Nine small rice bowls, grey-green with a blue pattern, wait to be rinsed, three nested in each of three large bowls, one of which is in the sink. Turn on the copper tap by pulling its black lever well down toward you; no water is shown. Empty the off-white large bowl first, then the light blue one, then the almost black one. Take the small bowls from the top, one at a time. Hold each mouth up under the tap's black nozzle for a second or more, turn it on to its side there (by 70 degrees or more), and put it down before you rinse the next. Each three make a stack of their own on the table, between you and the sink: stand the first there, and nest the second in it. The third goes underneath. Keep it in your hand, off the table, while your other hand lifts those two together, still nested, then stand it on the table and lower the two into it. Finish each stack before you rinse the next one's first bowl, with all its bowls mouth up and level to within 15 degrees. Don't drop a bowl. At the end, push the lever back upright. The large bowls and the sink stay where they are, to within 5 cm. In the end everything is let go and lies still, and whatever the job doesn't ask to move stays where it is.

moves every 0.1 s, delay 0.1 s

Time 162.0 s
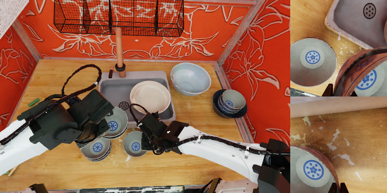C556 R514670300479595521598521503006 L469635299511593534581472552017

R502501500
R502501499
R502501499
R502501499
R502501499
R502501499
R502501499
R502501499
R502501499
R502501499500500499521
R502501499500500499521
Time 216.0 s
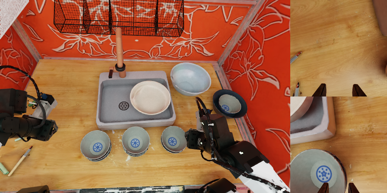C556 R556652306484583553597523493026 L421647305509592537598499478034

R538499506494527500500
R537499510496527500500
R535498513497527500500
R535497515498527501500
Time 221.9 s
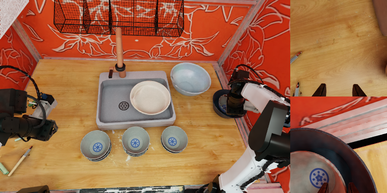C556 R620667342541591508478519404026 L421647305509592537598499478034

R496507499
R496506499
R497504500
R498502500
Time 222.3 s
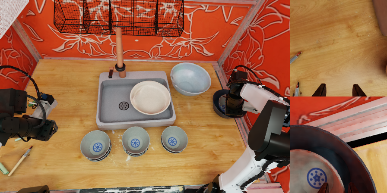C556 R619668341541591508479518404026 L421647305509592537598499478034

hold
hold
hold
R500500499500500500475
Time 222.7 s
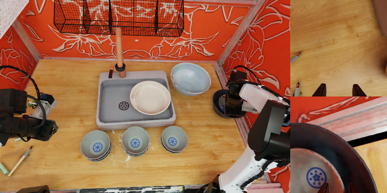C556 R619669342541591508478518404026 L421647305509592537598499478034

R500500499500500500475
R500500500500500500490
hold
hold
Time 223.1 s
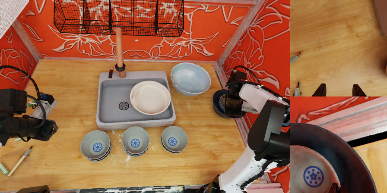C556 R619669341542591508478518404005 L421647305509592537598499478034

hold
R500490500
R500481500
R499467499
R498454501
R492446503504496499496
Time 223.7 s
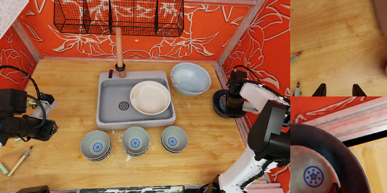C556 R619665340541591504478514403005 L421647305509592537598499478034

R486442501505492499496
R474444497505488499496
R468447497505486500496
R462455497505485500496
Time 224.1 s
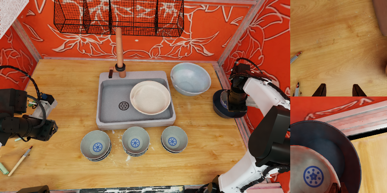C556 R613654339541591508487515402005 L421647305509592537598499478034

R459463497505484501496
R457469497506484501496
R456474494505483501496
R456477494504482502496
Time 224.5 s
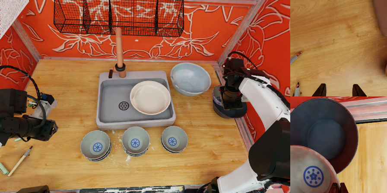C556 R600646338539591517504517401005 L421647305509592537598499478034

R456478496504482502496
R456480498505481502496
R455481499505480502496
R455483501505479502496
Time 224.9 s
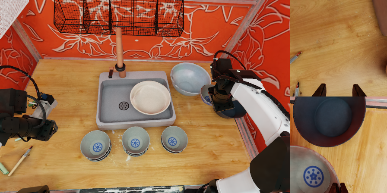C556 R585643336534591524523517404005 L421647305509592537598499478034

R455482504506478503496
R455484506506477503496
R454484508506477503496
R453484512507476503496
